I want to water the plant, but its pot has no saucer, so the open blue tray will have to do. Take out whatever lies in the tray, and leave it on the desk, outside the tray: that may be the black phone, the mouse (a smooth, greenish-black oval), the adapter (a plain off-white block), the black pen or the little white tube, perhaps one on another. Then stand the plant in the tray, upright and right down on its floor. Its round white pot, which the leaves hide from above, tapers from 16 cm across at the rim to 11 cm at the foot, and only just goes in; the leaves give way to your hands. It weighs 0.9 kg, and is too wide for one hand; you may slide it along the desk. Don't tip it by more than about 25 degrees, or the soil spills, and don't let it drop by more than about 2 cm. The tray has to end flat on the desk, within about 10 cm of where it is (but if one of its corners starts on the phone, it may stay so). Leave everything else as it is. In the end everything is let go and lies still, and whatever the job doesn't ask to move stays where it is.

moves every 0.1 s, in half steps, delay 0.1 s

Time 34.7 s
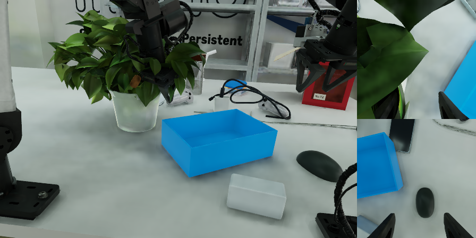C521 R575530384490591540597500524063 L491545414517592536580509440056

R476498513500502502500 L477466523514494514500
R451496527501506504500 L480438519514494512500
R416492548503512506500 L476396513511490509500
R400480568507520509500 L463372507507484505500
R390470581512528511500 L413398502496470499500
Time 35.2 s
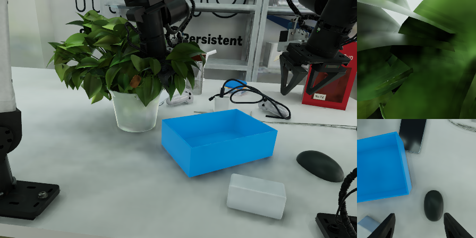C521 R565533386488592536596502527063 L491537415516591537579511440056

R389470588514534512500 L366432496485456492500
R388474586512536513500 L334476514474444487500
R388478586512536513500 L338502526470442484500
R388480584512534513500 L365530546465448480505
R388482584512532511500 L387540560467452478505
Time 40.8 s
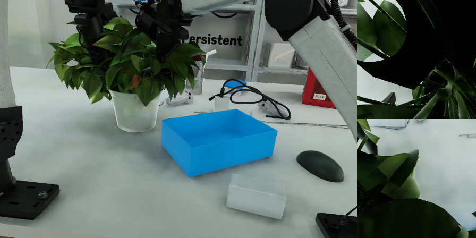C521 R494547427492587548598515490063 L454546431519596522598483489060

R498492500
R500490500
R500490500
R500492500
R502492502
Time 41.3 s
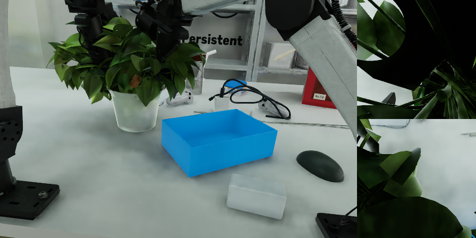C521 R493547427491588547598516490063 L454546431519596522598483489060

R502494502
R502496502
hold
hold
hold
R502498502502502500460 L500500498500500500460
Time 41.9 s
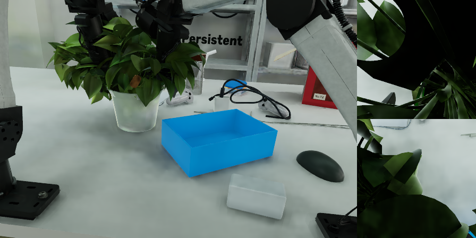C521 R493546427490587548598516490063 L454546431519596522598483489060

R502498502502502500460 L500500498500500500460
R502498502500500500460 L500498498500500500460
R502500502500502500476 L498498498500500502479
R502502502500502498487 L496502499501500504490
R504504499499502496491 L494502499501498504490
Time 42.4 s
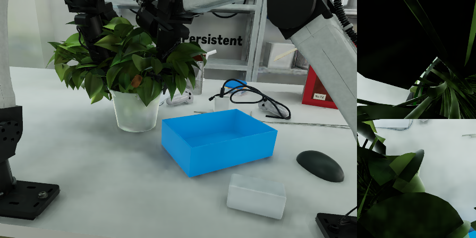C521 R493546427489587548598518490010 L455545431521595522598481488011

R506504499499500496491 L494502499501498504490
R506504501499500496491 L494502499
R504484501 L494482499
R504466501 L496462499
R506432501 L498432500
R508406501504502497491 L499400504
R518390498508506499491 L511382505507500505490
R531388488510508499491 L522380495507502505490
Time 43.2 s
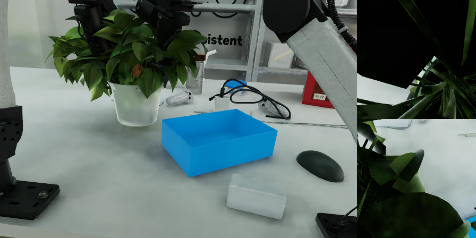C521 R494538425490589545598516490010 L456539429522596519597480488011

R545398472508510499491 L536392481507506505490
R559404460506512497491 L552400469504508503490
R575412445505514495491 L571410460504510499490
R585420440507516495491 L581418455504512499490
R590442435510518497491 L587440454506514501490
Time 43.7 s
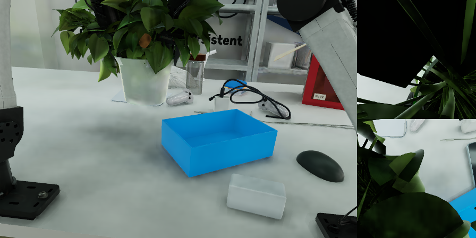C521 R502523418492589545597517484010 L464523425521596518597482482011

R590456435510518497491 L589454454508514501490
R589472438512518496491 L587470456508514501490
R585478444514518498491 L584472463510512503490
R584480448516518498491 L582474467512512502490
R584480448516518498491 L585476468514512502490
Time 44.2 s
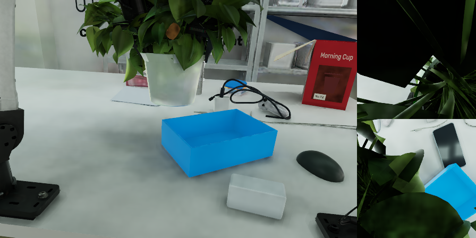C521 R520519402498590543595515472010 L483520412524596512594480471011

R586482450516520496491 L587480470512514500490
R588486450514520496491 L591486472510514501490
R590488450514522496491 L593488471510516501490
R592488449513522494491 L593490469510516501490
R579488457511518494491 L579492475508512501490
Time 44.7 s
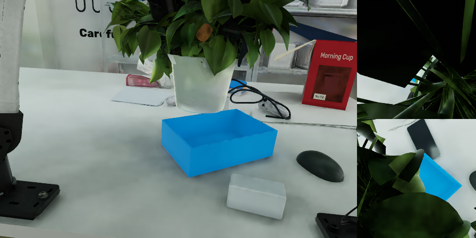C521 R534519389502590544591516463010 L499519403525596512590481461011

R566488467511516494491 L566492481508510499490
R543486488511510494491 L540492497508504501490
R525488503511506494491 L519492508508502501490
R514486512511504494491 L508492515508500501490
R512488513509504495491 L506492517508500501490
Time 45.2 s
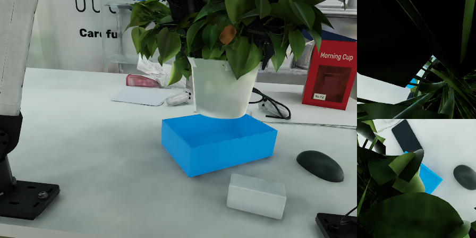C521 R544519380506589545589516457010 L510519397527596510587481455011

R512488513512504496491 L506492517508500501490
R512488513511504494491 L506492515508500503490
R510488513510504497491 L504494516506498503490
R508492511508502497491 L502496512
R503496508 L497500508
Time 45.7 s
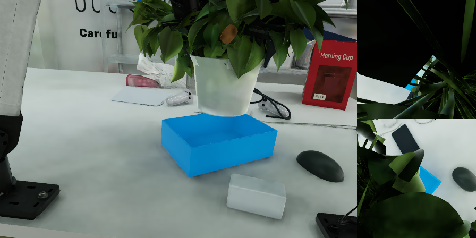C521 R545518381508588547588516455010 L512518398527595512586481453011

R499498506 L495504505
R499500504 L494504503
R499500504 L494504503
L494506503
L494506503
L496506503
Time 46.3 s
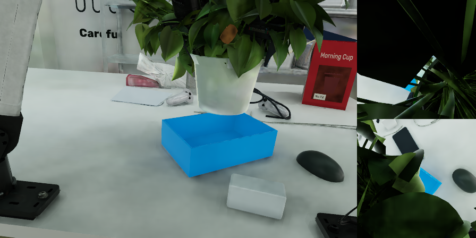C521 R546517381508587548588517455010 L512517399527595514586482453011

L496506501
L496506501
L496506503
R497518496504500499491 L494520497504498501490
R495536491510500501491 L490536489508498503490
R494552487512502500491 L490550485510498503490
R492550485514502502491 L488544485514498500490
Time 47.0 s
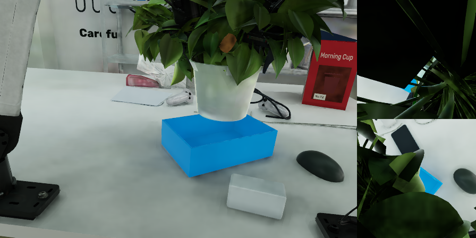C521 R546521381508587549588516456010 L512521398526596514587483454011

R496542497516502502491 L490540497516500496490
R497542506514502500491 L493540507513500494490
R499544510512502500491 L497544510511502494490
R502544512510504501491 L497544510509502495490
R502534512510502501491 L497534510509502495490
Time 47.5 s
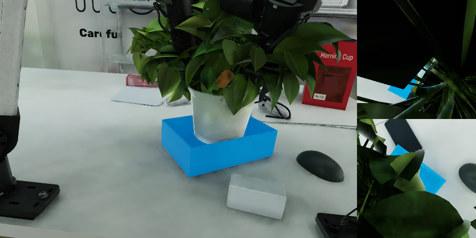C521 R545536378508586551589517457010 L511535395523596516588486455011

R502524512510502501491 L497524510509502495490
R502516512508502501491 L497516510509502495490
R501514510508502501491 L497516510509502495490
R499514510508502501491 L495516511507502495490
R499518508506502501491 L495518509507502495490
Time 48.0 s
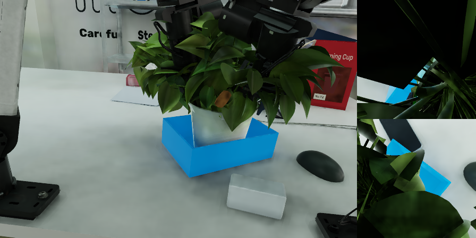C521 R545543379508585552589518457010 L511542396524595518588487454011

R499510508504502503491 L493510509505502495490
R499506506 L493510505
R498504502 L492508501
R498504500 L492508503
R498504500 L492508503
R498504500 L492508503
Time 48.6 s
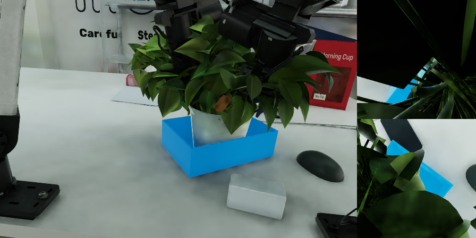C521 R545544380508584554589518458010 L511543396524595520588487455011

R498504500 L494508503
R500506498 L496508503
R500506498 L496506503
R500506498 L498506502
R499506496 L498506502
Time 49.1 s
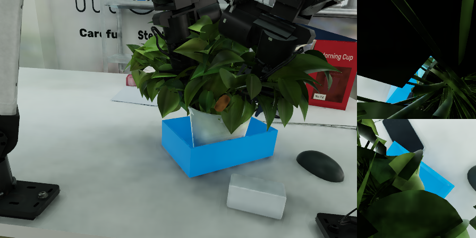C521 R545544380507583555589519459010 L510543396525595520588486455011

R499506496 L498506502
R499506496 L498506502
R499506496 L498506500
R500506498 L498506502
R500506498 L498506502
R499506496 L498506502
R500506498498502500540 L498506500500506500540
R499506496498502500540 L498506502500506500540
R499504494496498499536 L501504496498508498534
R497504494496494497510 L520500481493512493507
R497504492494492497505 L521500477491514493500
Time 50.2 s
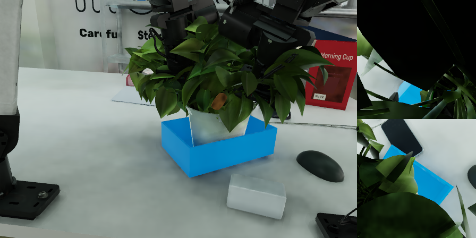C521 R545544381508582556587522455054 L507544400520595525590492458053

R497504492496492497500 L523500475491514491500
R497502494496494497500 L521500477491514491500
R497502494496494499500 L519500479491510493500
R503478494496496499500 L512476482491508493500
R507452491 L504452485491506495500
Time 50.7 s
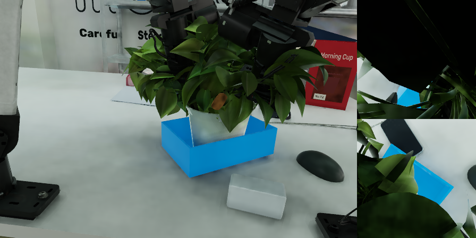C521 R545544381509582556587521456056 L508544400522594524589490456055

R517410488498496498500 L489412493496504497500
R528378486 L476372505501502496500
R560370480497492494500 L448358515510502497500
R591382472494490489500 L414360520516500498500
R612402463489484481500 L387366517520500499500
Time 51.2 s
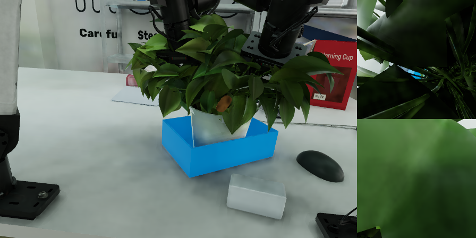C521 R546529381506582557588522458056 L509534400525594522587488453055

R615412458487480478500 L381366518526502497500
R612414459487476478500 L384368522528504498500
R608414459487472478500 L384372526532504498500
R601416458487470480500 L384376526532504500500
R595418457487468482500 L384378524532504500500
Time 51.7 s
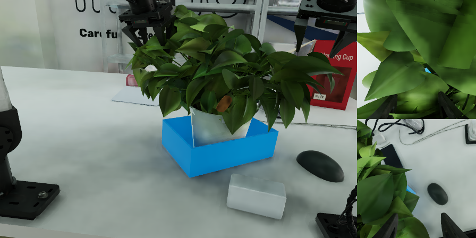C521 R572509378514583554592510462056 L486514405526591533587492452055

R572432462488470485500 L403390517528504500500
R550446467490470487500 L424406508524504501500
R519470475493472493500 L455432496516504500500
R502486484494480497500 L473450492512504498500
R492492489498486500500 L482456488510502497500
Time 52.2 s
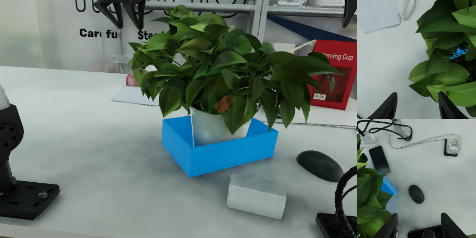C521 R586498374516584552596499471056 L472502410525587542587500450055

R491490493500492502500 L485456490511500494500
R493486495503494504500 L487454490511498492500
R494488497503496506500 L487454492511498492500
R494488499504498503500 L489458491509498493500
R498492498 L493472495505498495500
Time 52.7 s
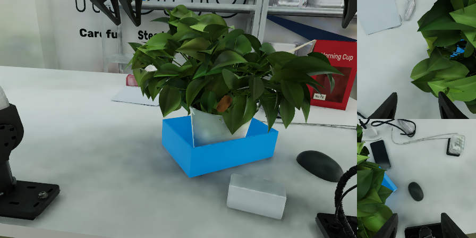C521 R585498373514585550597498476056 L471500409525587543586501449055

R500496498 L497492496
R500496498 L500504500
R500496498 L500506502
R500496498 L503506504
L503504504
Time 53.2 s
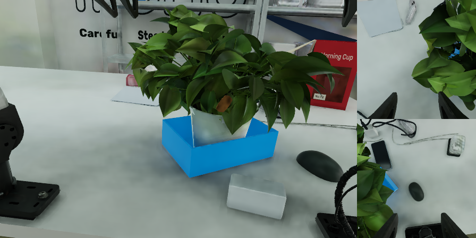C521 R585497373513585551597499476056 L470496408527585546586500450055

L503504504
L503504504
L503504504
L503504504
L503504504
L503504504
hold
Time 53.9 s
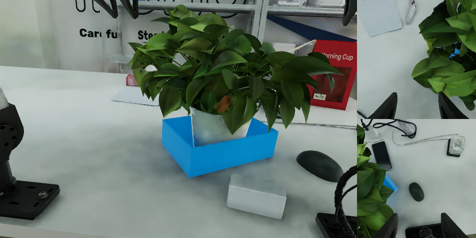C521 R585497373513585551597499476056 L470496409526585546586500450055

hold
hold
hold
hold
hold
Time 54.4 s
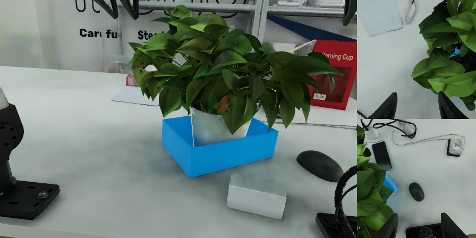C521 R585497373513585551597500475056 L470497409526585546586500450055

hold
hold
hold
hold
hold
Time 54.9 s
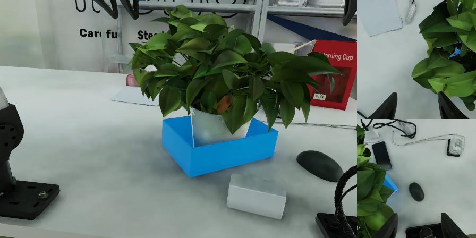C521 R585497373513585551597500475056 L470497409526585546586500450055

hold
hold
hold
hold
hold
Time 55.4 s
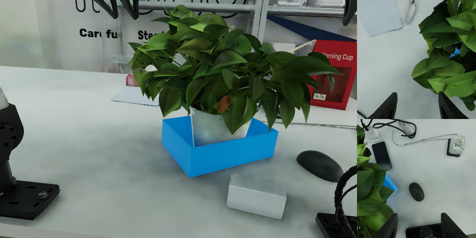C521 R585497373513585551597500475056 L470497409526585546586500450055

done
